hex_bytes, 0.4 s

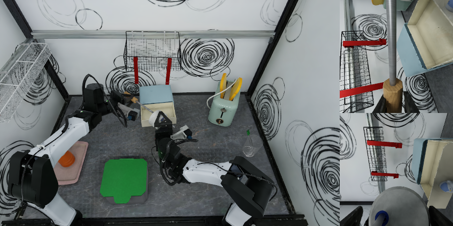R -30 652 488, -15 -1 99, -2 100 1, 89. L -166 628 595, 63 35 70, -24 94 -25, 22. Camera 895, 1 77 63, 100 -1 0

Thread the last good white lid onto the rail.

95081E6507FE8007F70006F774284E7DF4E670CFFF
